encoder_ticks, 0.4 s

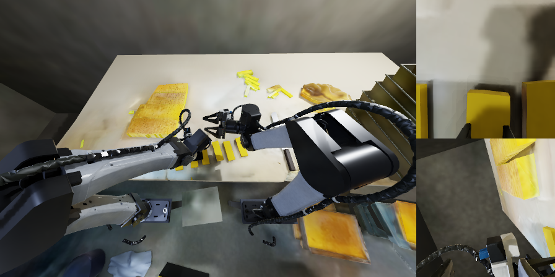R joints 16 106 38 54 -61 92, 337 -1 142, 21 97 -12, -27 -6 -96, 60. L joints -46 92 44 -26 -16 -53, 243 67 26, 38 1 -93, 16 -99 5, 28. Camera 45 -15 571, 46 1 -89, 0 -100 -1
2227,3256,2484,2660,1352,3097,60,1524,3097,2548,1748,1863,1440,28

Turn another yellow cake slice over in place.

2227,3255,2482,2670,1353,3103,60,1520,3109,2545,1752,1817,1428,21
